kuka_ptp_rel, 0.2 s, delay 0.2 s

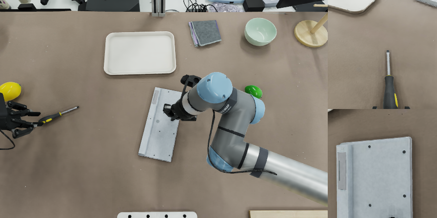R joints 30 -55 84 -60 112 87, 449 -62 29, 6 29 -96, -21 -93 -29, 0. L joints -43 -91 -78 -183 -116 -14, 443 442 37, 26 -55 -79, -90 -43 0, 42. Camera 190 -15 789, 36 -1 -93, -1 -100 1

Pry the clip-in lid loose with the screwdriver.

R: GRIP(0.2)
L: PTP_REL {A1 0.19, A2 -0.31, A3 0.33, A4 -0.02, A5 0.18, A6 -0.02}
L: GRIP(41.6)
